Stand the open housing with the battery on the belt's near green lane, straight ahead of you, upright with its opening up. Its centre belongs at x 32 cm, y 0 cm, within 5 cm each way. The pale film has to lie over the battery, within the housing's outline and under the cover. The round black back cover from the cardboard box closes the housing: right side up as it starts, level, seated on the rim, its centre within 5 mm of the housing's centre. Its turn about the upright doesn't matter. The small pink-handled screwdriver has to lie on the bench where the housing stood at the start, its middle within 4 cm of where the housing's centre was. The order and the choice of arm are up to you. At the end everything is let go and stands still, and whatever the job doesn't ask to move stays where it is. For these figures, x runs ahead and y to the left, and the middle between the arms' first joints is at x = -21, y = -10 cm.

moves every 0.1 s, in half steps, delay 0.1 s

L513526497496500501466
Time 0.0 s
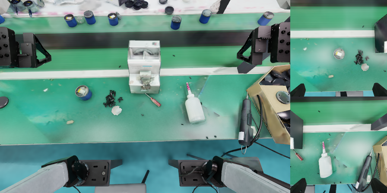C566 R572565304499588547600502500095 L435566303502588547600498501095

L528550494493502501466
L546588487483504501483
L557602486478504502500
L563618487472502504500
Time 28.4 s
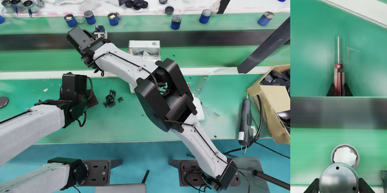C566 R463624354497574567600500504057 L439638308476583550590499544013

R507504502
R504504502
R504504502
R503504500
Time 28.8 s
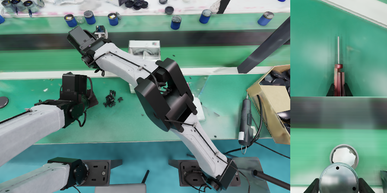C566 R464624354497574567600500503057 L439638308476583550590499544013

hold
hold
hold
hold
hold
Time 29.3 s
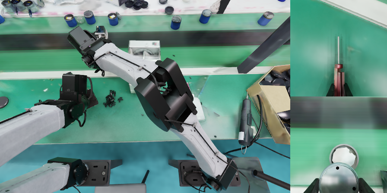C566 R464625354498574567600500503057 L439638308476583550590500544013

hold
hold
hold
R505502516 L500498500499500498528
R509504531 L500498500499500498528
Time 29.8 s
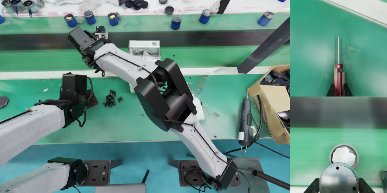C566 R464625354498574567600500503057 L439638307476584549590500544019

R511506547 L501472494500500500521
R510500553 L498446491
R505498542 L498422491
R495502526 L497416490
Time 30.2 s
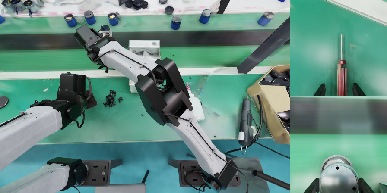C566 R467628361501574567600498501057 L439634306476584549590500544040

R489502509 L495438484
R484502502499494506490 L496460478493500501500
R483496501499496506490 L495484481492500499500
R483496501499496506490 L497492487494500499500
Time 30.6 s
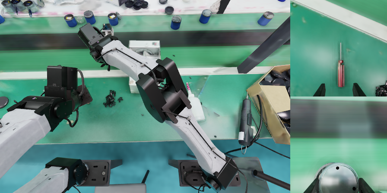C566 R468629364502574567600497501057 L439624305475583550589499545040

R483496501499496506490 L499492496
R484496499499496506490 L500490503
R486496498499496506490 L502488506
R486496498499496506490 L502488509
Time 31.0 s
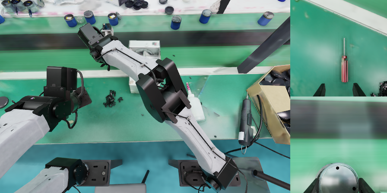C566 R468629364501574567600497501057 L438625303475584548589501545040

R486496498499496506490 L502488509
R486496498499496506490 L502492506
R489496499 L502496503
R493494501
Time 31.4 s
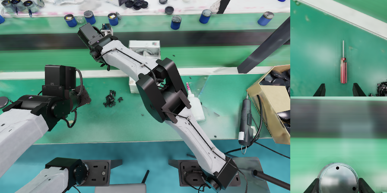C566 R467629364499575566600499503057 L438623304475583549589500545040

R496494501
R500494503
R501494502
R501494502
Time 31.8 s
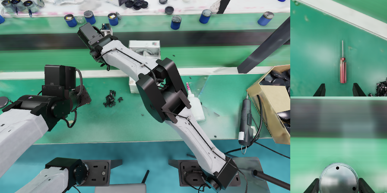C566 R466629364498575566600500503057 L438623304476583549589500545040

R501496502
R503496500
R503496500
R503496500
R503498500
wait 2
R503498500
R503498500
hold
R503498500500500497519
R502498499499500498519
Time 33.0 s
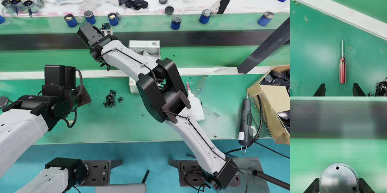C566 R466629364498574567600500503061 L438623304476583550589499545040

R502498499500500500514
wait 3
R501476494
R500454490
R493420475
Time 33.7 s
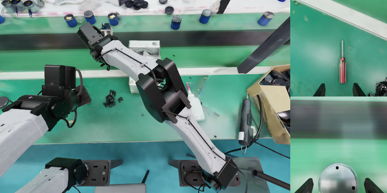C566 R467630363499575566600499503075 L438623304476583550589499545040

R483384465
R472374454
R466382440
R475418441
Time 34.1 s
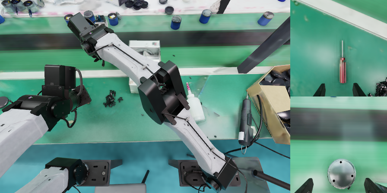C566 R462615359497573568600500504075 L438623304476583550589499545040

R489444450
R502472470496506498500
R511506484494506495500
R511526491492506493500
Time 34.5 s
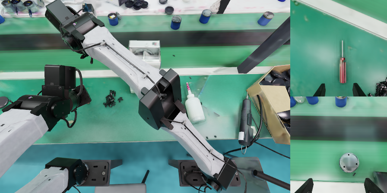C566 R460603354495571570600503504075 L438623304476583550589499545040

R508538491491504492500
R505534494492504493500
R504526495495504496500
R500516497
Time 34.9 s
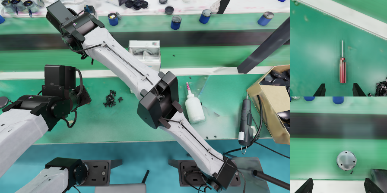C566 R461606354498573568600500503075 L438623304476583550589499545040

R500508497
hold
R497498500
hold
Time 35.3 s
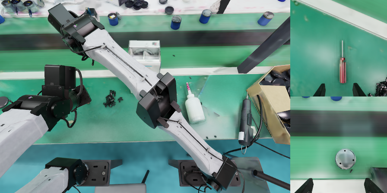C566 R461607353499574567600499502075 L438623304476583550589499545040

hold
hold
hold
hold
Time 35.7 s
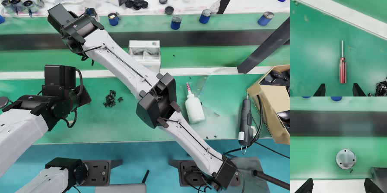C566 R461608353499574567600499502075 L438623304476583550589499545040

hold
hold
hold
hold
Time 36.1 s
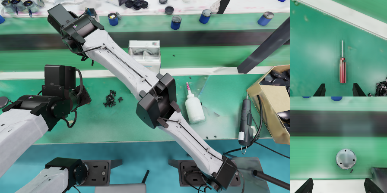C566 R461608353499574567600499502075 L438623304476583550589499545040

hold
hold
hold
hold
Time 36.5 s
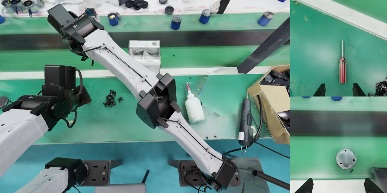C566 R461608353499574567600499502075 L438623304476583550589499545040

hold
hold
hold
hold
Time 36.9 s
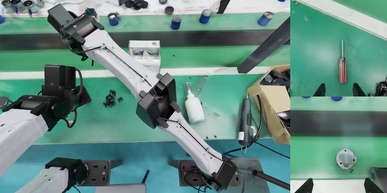C566 R461608353499574567600499502075 L438623304476583550589499545040

done
